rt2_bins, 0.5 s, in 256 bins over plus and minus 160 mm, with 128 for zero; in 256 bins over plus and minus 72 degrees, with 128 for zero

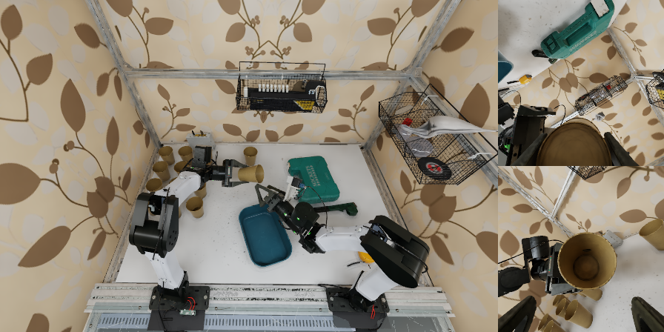R 321 14 213, 78 62 6, 44 -48 -76, 93. L 392 83 199, 14 -95 -26, 85 -2 53, 56. Camera -118 63 883, 63 1 -78, 1 -100 0

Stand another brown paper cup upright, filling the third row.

0 128 128 128 128 128 128 1 128 128 127 128 128 128 131
